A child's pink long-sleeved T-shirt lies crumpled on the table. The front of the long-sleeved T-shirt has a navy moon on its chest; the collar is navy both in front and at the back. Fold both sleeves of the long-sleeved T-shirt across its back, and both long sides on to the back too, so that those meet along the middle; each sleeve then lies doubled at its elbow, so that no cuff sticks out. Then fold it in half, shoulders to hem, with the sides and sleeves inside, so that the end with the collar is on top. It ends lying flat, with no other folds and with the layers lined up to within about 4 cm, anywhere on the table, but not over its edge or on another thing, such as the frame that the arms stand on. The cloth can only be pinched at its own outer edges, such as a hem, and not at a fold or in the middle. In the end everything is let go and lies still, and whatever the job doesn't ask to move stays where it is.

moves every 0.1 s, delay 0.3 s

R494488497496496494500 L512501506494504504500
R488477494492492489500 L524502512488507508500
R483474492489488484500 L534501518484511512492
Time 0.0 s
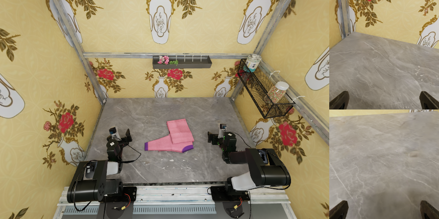C550 R582708369494546588600506503091 L424693362490519598598484513091

R482483491487487482500 L534503519481512514492
R484506484481486480500 L532514515478512515492
R485516479478486479500 L531519512477513516500
R486510480480484480493 L532520512477515516494
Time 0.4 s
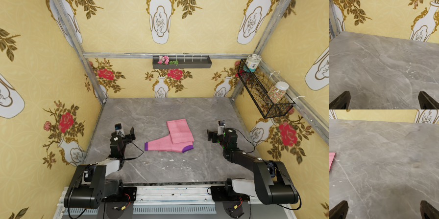C550 R577697369490547588599496514091 L435690368500527596600491503084

R485501483484483481493 L533519513478516515500
R485498485485482482491 L535516513480518514493
R484499484486482482495 L537514512481520513495
R484500484486481483492 L538514511482523511494
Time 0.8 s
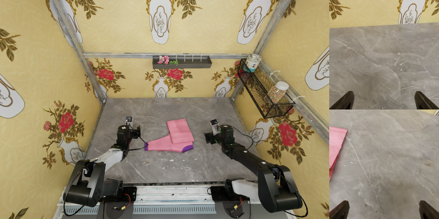C550 R571700365487565575593483531084 L445693374508546589599504489076

R485503483486480483494 L539513510483524510500
R486505483485479484492 L540512510485525509494
R485505482485478485495 L542512509485527508495
R483503482486477486493 L542511509487528506493
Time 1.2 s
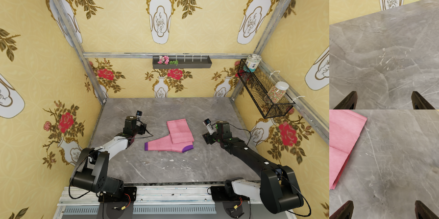C550 R565698362484574565582474550074 L456695380518560578594511469068

R482503482486477487495 L542510509487528505500
R482503482486476489494 L543510508488529504494
R482503481486475490500 L544509508489530503500
R481503480487474492495 L543510507490530501494
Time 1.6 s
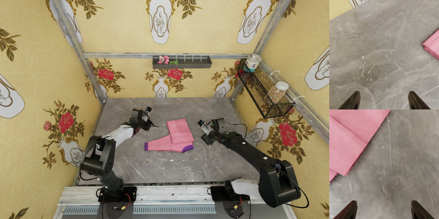C550 R560699359483584552566470569066 L468697386531570564583513446060

R480502480487473493500 L543510505491531500500
R479502480487473494494 L543510504491531498493
R479502480487473495500 L544509504492531497495
R479502479487472496495 L544509503493531495494
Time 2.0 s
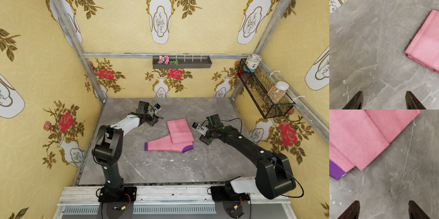C550 R556699357481589541548472583060 L479699392542575551569510428054

R479502478487472497500 L543509502493531494500
R479503477487472498495 L543510501494531493494
R481502477487473499500 L540509499494530492495
R486502480489479499500 L530507493494524493500
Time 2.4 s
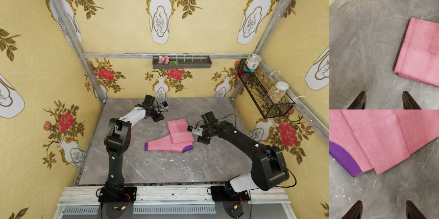C550 R550700354478594527525479594054 L492701399555576535547506412046

R485501480489479500500 L518505486494516495500
R483501479489477501500 L508503483494510496500
R481501479488475502493 L505501486495506497500
R483502479488476503493 L505500489496505497500
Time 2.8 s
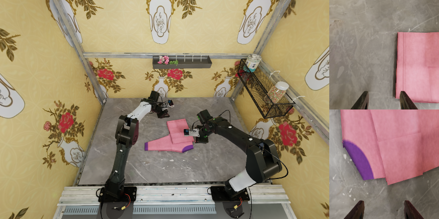C550 R544701352475596515503485599050 L502703404565573520525504403040

R486501479489479503500 L505500491496504497500
R491500480491485502500 L505500492497504497500
R491499481491487502500 L504500494497503498500
R491499482491488503500 L503500496
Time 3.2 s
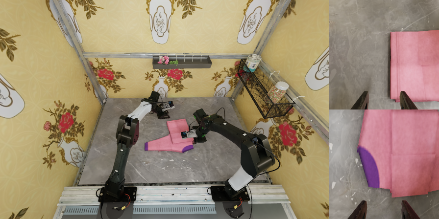C550 R540702350473596503482492598044 L503704402566573515521501402040

R490499483491487503500 L502501498
R490500482491487503500 L501502499
R491499482491488503500 L500502500
R494498484492491502500
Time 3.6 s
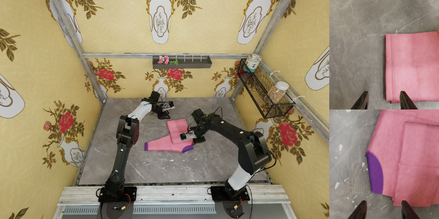C550 R537703348471596497471494595044 L504703400568572512518499402040

R496498485493494501500
R498497486493496501500
R498497487493497501500
R499497487493497500500
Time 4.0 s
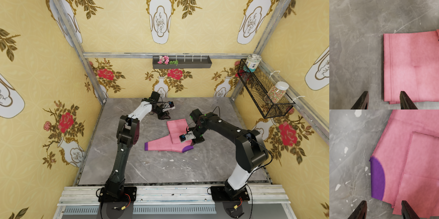C550 R535703347470595492462496592044 L504704400568572511518498402040

R499497488493498500500
R499498489494498500500
R500499490495499500500
R500500493497499500500
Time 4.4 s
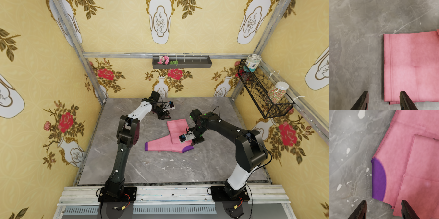C550 R535703346470595490461497592044 L504704400569572511518498402040

R500500497
hold
hold
hold
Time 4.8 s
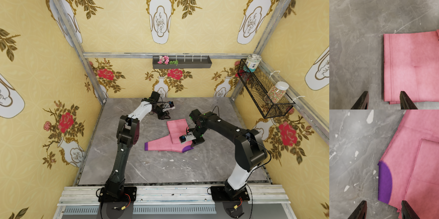C550 R535702343470594485459501591044 L504704400569572511518498402040

hold
R500513500501501500500 L506513501501499500500
R500524498501502500500 L512523502501498500500
R500525498 L512526501
R500526498 L512530501499497501500
R498523502501504500500 L509529503499497501500
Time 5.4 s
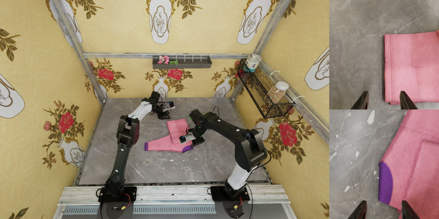C550 R534703343470594485459501591044 L505704400569572512518499402040

R499523501501504500500 L507526504499496501500
R499521500501504500500 L506525503499496501500
R500516500501503500500 L504521501499497501500
R500514501501503500500 L502519500499497501500
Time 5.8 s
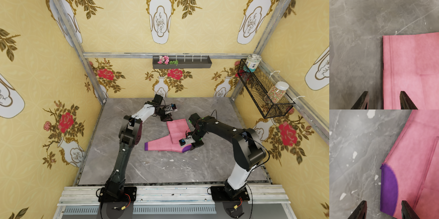C550 R534711341470594485460502591044 L510711401569571512518500402040

R500513501 L500518500499498501500
R501514500 L498518500498498502500
R501514499 L498519499498498502500
R501514499 L498519499498498502500
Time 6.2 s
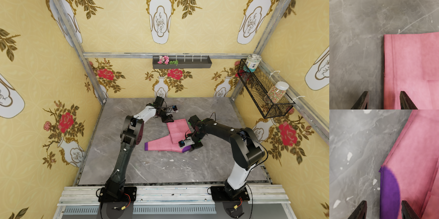C550 R534715342469594486460501592044 L511715401569571513519500402040

R502513499 L498516499
R502510499 L498513498
R502508499 L498513498498498501500
R502507498 L498512497498498502500
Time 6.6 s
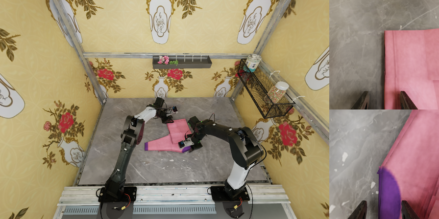C550 R534717342469594486461501592044 L511717401569571513519500402040

R502507498 L498512497498498502500
R503507498 L498512497498498502500
R503507498 L497512497498498502500
R503506498 L496511497498498503500
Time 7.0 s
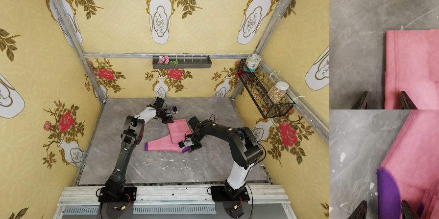C550 R534718342469594486461500592044 L511717402570571513519500402040

R503506498 L496511497498499504500
R503506498 L495511497498499504500
R503506498 L495511497498499504500
R503506498 L495511497498499504500
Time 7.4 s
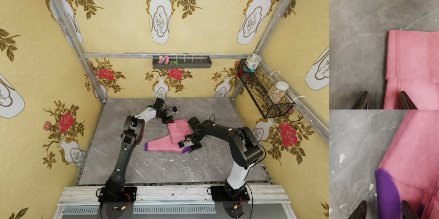C550 R534718342468594486462500592044 L512717401571569513519499402040

R503506498 L495510497498499504500
R504506498 L495510497498499504500
R504506498 L495510497498499504500
R504506498 L495510497498499504500
R504506498 L495510497498499504500
R504506498 L495510497498499504500
R504502498500501498492 L495503497498499504495
R504498498500501498492 L495497497498499504495
R504498497499501498490 L495497498499499504492
R505498495498500498494 L495497499499498503494
R506498494498500497500 L496496501500498503500
R506498493497500497500 L495497501500498503500
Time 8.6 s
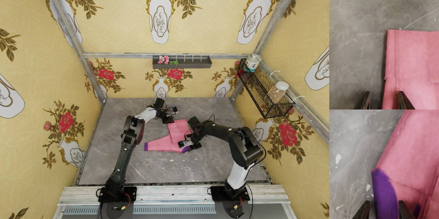C550 R533718343467594488462498592034 L512718401571569512519498402033

R506498493497500497500 L495497501500499503500
R506498493497500497500 L495497501500499503500
R506498493497500497494 L496496502500499502495
R506498493497500497494 L497496502500499501495
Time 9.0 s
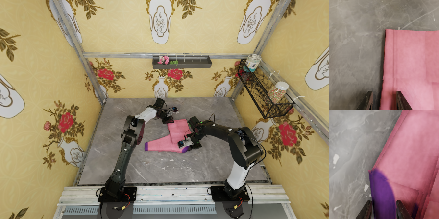C550 R533718343467594489462498592031 L512718400570570512519498402030

R505499494498500498500 L498496502
R504499495 L499496502
R503499498 L500496502
L500496502
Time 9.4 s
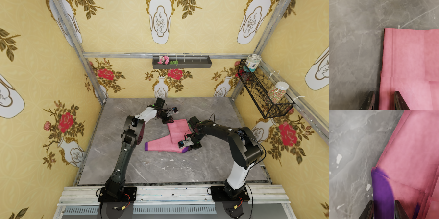C550 R533718342468594487462500593026 L512718400569572512520498402026

R500500502502500500493 L500497502501500499492
R499500503502500501493 L500497502501500499492
R498499504 L500497501
R497499506 L500498501
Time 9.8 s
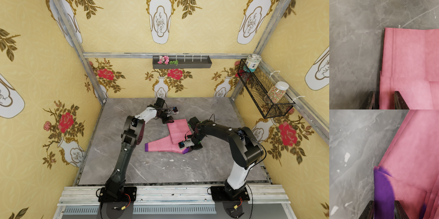C550 R535717341470594485462503592024 L512718400568572512520497402024

R497499506503500502500 L500497501
R497499506 L500498501
R497499505502500501481 L500498501501500499481
R497499505502500501481 L500498501501500499481
R496500506502500501490 L500499501501500499489
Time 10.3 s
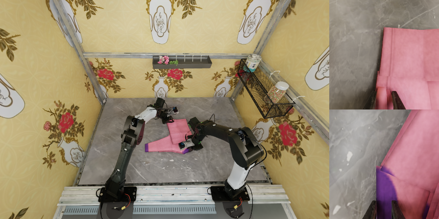C550 R535718340471594484462503592019 L512718400568572512520497402019

R497499504501501501490 L501499499500501499489
R498499503501500501490 L501499499500501499489
hold
hold
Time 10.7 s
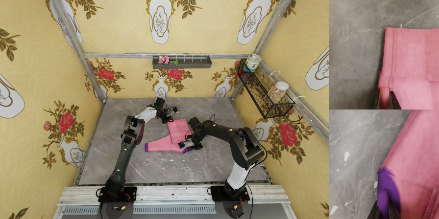C550 R535717341470594486462502593011 L511717401568572513521499402012

hold
hold
hold
hold
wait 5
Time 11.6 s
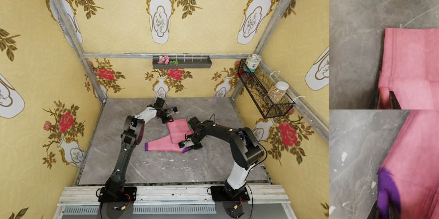C550 R534717342469594487462500593011 L511717401568572513520499402012

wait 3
R500499499 L502485495
R500498498 L502470492501500500490
R500498498 L502467491
R500497498 L504454490505500500490
R500497498 L506446490508501500490
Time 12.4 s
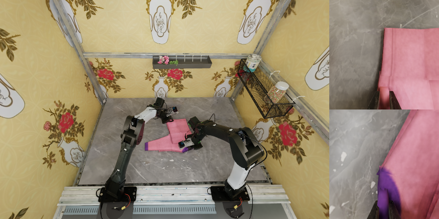C550 R534717342469594487462500593011 L511717400568572513520498402012

R500497498 L505453491507501500490
R499497497 L505452490510504501490
R498497495 L504453486513507502490
R498498496500499500490 L503461487512507502490
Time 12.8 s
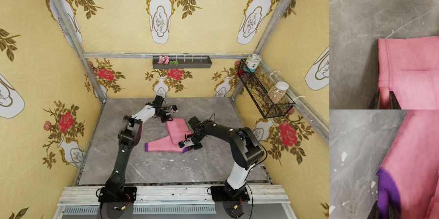C550 R534717342469594487462501593011 L510706397568572514520500402012

R495498492500498500490 L499455491512503502490
R494498489500497500490 L495451497511499501490
R495498489 L495459499508497501490
R493498485500496500490 L486466509508495501490
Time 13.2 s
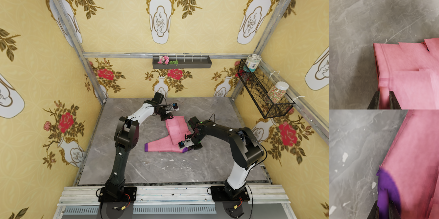C550 R534717341470594486461501592011 L510696393568572516515508401012

R492498480500495500490 L477475518508492502490
R492498478499495500490 L473488531509492502490
R493499480499496500490 L472494539511494502490
R497500487 L482494535511497501490
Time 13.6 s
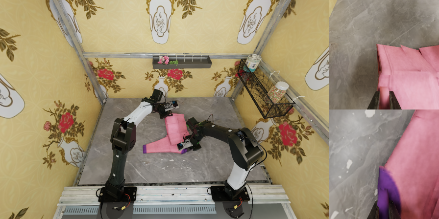C550 R531717339470594485458501591011 L508688393567572520516512402012

R499501488 L489504538511499501490
R499500488499499500490 L491515540511500501490
R499500488 L493514536510500501490
R499500488 L493516537511499501490
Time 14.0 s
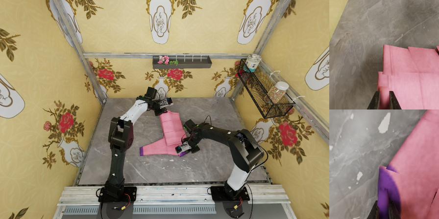C550 R529716335471594484453500589011 L499689400564572527522516404012

R500500488499499499490 L494515539513499500490
R501501489 L497509537514499499490
R502501489 L496514538513499500490
R503501489 L495514537513499500490
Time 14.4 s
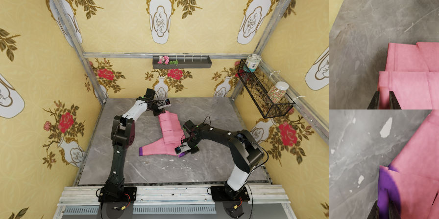C550 R527716334470594485452499588011 L495699407563573528521518404012

R504501488 L495513537513499500490
R505501487497499498490 L496505532513499499490
R506502487497499498490 L497500531513498499490
R507502486497499498490 L497497530514498499490
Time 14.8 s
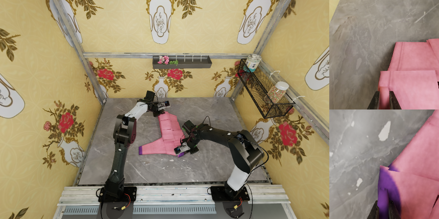C550 R526716334469594486452498588011 L494708412562573529520520404012

R507502485496499497490 L497499529513498499490
R507502485496499497490 L496503528512498500490
R507504487495499497490 L495504528512498500490
R507504488495500497490 L494502528512497500490
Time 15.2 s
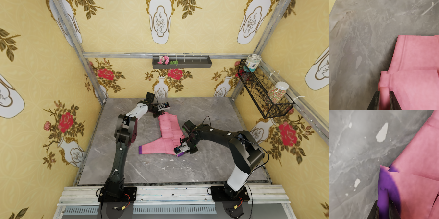C550 R526716334468594487452496588011 L494711413563572530520522405012

R506503490496500497490 L493500530513497501490
R506502491496500497490 L492500531514496501490
R505502492496500497490 L491500531514496502490
R505502493497500498490 L491497532514496502490
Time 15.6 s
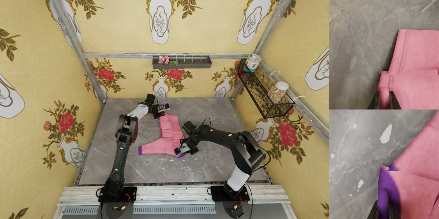C550 R526716333469594486452496587011 L495714413564571528519521404012

R504501493497500498490 L490495532514495502490
R504501494497500498490 L490493532514495502490
R503501495 L489492533515495502490
R503501495 L489492533515495503490
